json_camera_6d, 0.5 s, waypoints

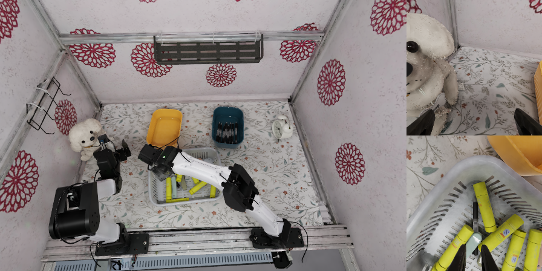R -163 147 912, -18 24 95, 75 -60 29, 18. L -408 43 954, -31 -58 75, 94 -28 18, 92. Camera 951, 1 -55 -83
{"right": {"position": [-0.163, 0.147, 0.912], "rotation": [-0.642, -0.764, 0.070, 0.745, -0.599, 0.292], "gripper": 0.018}, "left": {"position": [-0.408, 0.043, 0.954], "rotation": [-0.106, -0.764, -0.637, 0.945, -0.277, 0.175], "gripper": 0.092}}

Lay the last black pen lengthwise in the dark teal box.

{"right": {"position": [-0.167, 0.171, 0.972], "rotation": [-0.654, -0.750, 0.098, 0.735, -0.600, 0.315], "gripper": 0.017}, "left": {"position": [-0.408, 0.043, 0.954], "rotation": [-0.105, -0.764, -0.637, 0.944, -0.277, 0.177], "gripper": 0.092}}
